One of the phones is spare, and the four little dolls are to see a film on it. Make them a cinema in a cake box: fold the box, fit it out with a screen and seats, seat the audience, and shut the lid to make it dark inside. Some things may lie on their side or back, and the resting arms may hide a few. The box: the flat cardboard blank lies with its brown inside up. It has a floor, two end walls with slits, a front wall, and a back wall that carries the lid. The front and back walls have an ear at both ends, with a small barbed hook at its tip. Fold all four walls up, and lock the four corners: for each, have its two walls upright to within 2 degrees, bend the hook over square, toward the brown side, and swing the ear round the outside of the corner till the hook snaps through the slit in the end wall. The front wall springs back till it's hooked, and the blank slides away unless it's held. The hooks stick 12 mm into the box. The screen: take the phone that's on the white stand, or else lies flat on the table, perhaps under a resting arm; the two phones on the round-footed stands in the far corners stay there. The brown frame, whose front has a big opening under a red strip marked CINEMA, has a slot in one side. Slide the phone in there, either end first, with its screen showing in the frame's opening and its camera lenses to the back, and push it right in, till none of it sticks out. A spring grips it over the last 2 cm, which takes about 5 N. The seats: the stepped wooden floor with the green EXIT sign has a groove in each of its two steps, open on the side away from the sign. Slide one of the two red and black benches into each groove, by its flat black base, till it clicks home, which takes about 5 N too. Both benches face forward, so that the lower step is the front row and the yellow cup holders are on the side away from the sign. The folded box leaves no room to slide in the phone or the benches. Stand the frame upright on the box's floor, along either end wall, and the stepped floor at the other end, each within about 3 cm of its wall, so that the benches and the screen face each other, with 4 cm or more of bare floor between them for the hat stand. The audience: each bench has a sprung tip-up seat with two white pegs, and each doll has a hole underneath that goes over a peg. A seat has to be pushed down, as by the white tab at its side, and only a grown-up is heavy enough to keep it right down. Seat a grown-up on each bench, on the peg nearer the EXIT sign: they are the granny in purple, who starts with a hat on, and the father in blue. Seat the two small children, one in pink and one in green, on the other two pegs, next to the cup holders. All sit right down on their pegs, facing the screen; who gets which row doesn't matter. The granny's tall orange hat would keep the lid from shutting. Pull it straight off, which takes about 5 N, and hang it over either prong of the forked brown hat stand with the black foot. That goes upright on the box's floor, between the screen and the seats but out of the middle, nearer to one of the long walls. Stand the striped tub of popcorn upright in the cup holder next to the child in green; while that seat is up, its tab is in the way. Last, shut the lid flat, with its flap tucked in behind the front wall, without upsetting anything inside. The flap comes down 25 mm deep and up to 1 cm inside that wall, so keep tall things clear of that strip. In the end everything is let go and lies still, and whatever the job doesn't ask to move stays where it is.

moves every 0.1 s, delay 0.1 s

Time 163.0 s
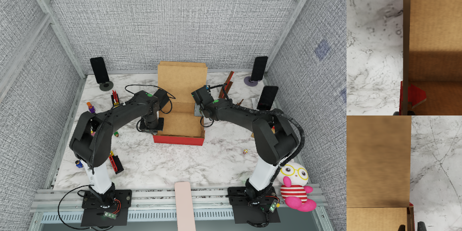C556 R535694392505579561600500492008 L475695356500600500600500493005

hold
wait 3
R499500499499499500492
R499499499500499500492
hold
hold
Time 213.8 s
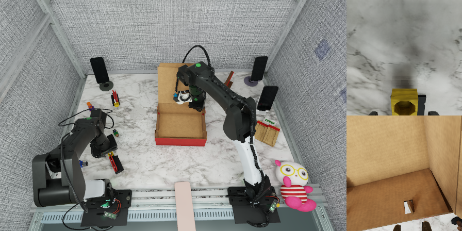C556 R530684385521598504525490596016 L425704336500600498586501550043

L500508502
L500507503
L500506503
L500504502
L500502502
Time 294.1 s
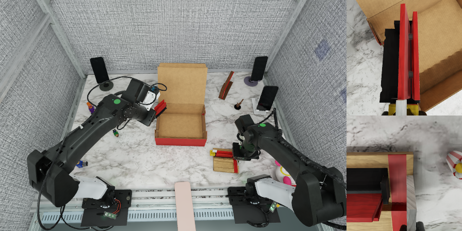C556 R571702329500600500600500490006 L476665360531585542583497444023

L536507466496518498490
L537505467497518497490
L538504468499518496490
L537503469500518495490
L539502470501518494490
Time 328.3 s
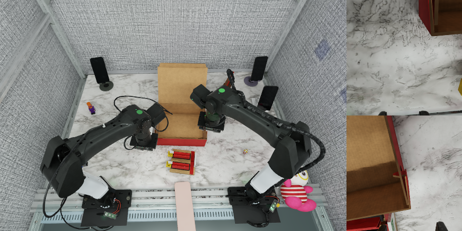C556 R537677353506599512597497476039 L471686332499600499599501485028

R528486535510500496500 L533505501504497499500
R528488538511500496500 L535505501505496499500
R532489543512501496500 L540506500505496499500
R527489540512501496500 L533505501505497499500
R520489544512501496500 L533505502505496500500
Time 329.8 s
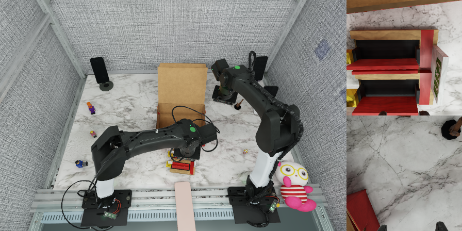C556 R556676391515595528594495466039 L513691326502600509599499485028

R513489551512503496500 L529506498504498501500
R516492549512504496500 L512505498503498502500
R517493550512504496500 L499503501503498503500
R519494556513504496500 L497502502502498503500
R518494550512504496500 L497502502502498502500
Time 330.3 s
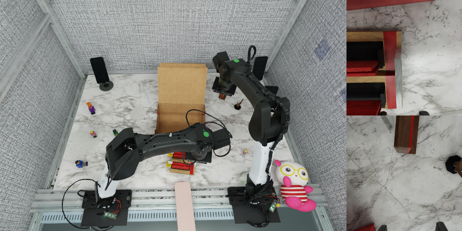C556 R559678407517592534593497462039 L523693324503599511599499485028

R520496548512504496500 L497502502502499502500
R521496549513504496500 L497503502502499503500
R523497553514504496500 L497503502
R522497548513504496500 L498503501
R521496544513504496500 L499502501
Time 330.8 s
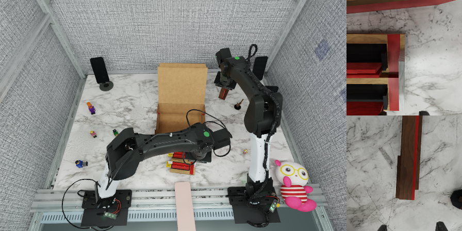C556 R565683422520589540591498458039 L522693325501599513599501487028

R518493540512503496500
R517491538512503496500
R517490535512503496500
R517490530511503496500
R516489528510503496500
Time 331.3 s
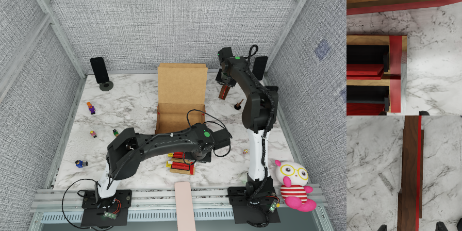C556 R568686430522587543590499457039 L522693325500599513599501487028

R515488527510503496500
R514488526510503497500
R515489524509503497500
R515489524509503497500
R514489523509503496500
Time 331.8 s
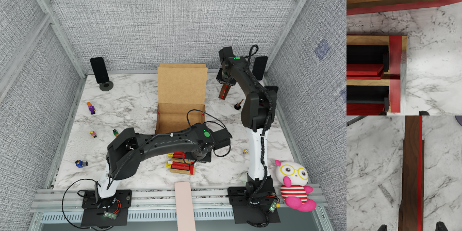C556 R570687434523586545590500456039 L522693325500599513599501487028

R513488519508503496500
R512487517508502497500
R511486516508502497500
R511486515508502497500
R511487515508502497500
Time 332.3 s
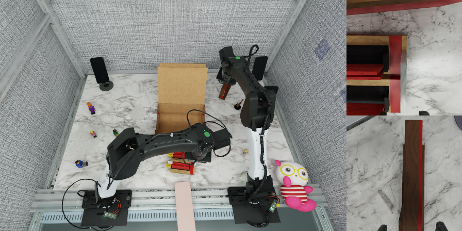C556 R570687436523585547590500456039 L522693325500599513599501487028

R510487513507502497500
R507490510505502498500
R503494506503501499500
R500500502
R499504499
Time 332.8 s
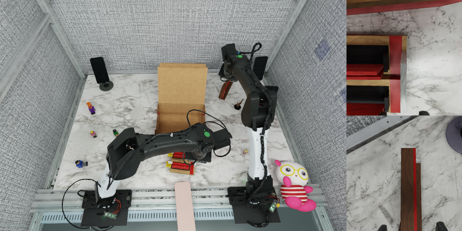C556 R573683439527581552589500454039 L522693325500599513599501487028

R499505498
R499505498
R499504498
R499503498
R499503498
R499503498
R499503498
R499503498
R499503498 L500508501
R499502499 L500514502
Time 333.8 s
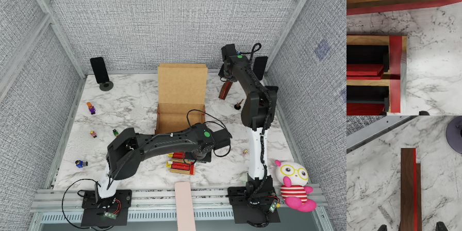C556 R573684439527581552589500454039 L522693325500599513599501487027

L500519502
L499519501
L499519500
L499516501
L499516501
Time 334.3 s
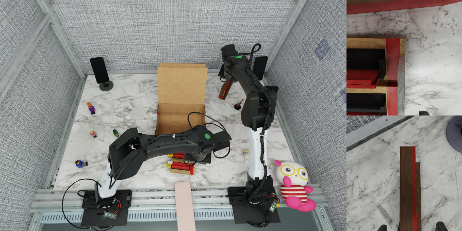C556 R573685439527582551589500454039 L523698325501599513599501487027

L499516501
L498515501
L498514501
L497513501
L497511501
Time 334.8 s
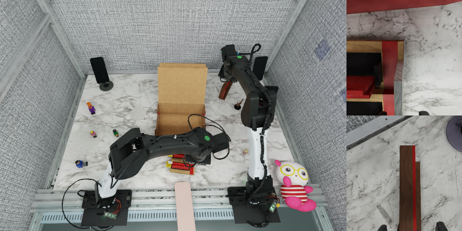C556 R573685439527582551589500454039 L523701326501599513599501487027

L497509500
R500498500 L497508500500500500488
R500498501 L497507500500500500488
L496507500499500500494
R499498500 L496506500
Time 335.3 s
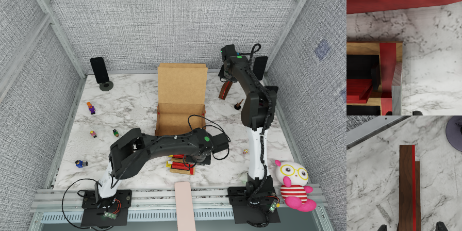C556 R573685439527582551589499454039 L523702326501599514599500487016

R499498500 L497504500
R499498500 L499502501
L500500501500500500493
L500499501500501500493
L499499500500501500495
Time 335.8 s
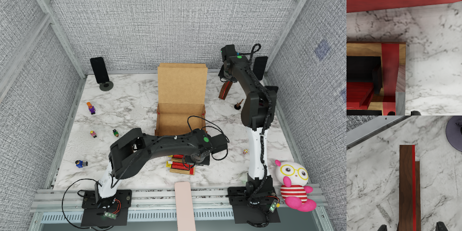C556 R573685439527582551589499454039 L523703326501599513599501487010

hold
hold
hold
hold
hold
L500499500500500500491
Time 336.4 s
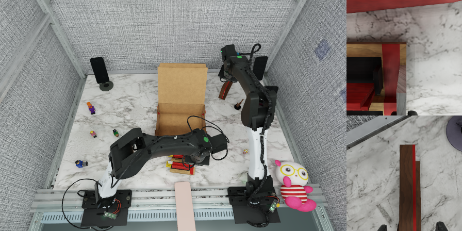C556 R573685439527582551589500454039 L522704326501599513599501486008

L500499500500500500491
L500499500500500500495
L500499500500499500495
L500499500500499500495
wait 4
L500481500
L500464500500500499495
L501440501502500497495
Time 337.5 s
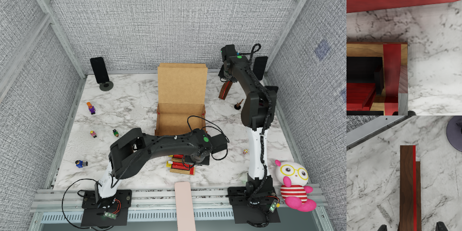C556 R573685439527582551589500454039 L522703326500599513599502487006

L500423500503500495495
L493413501503503494495
L486411502503506495495
L471432506502513499495
L461453509500520503495
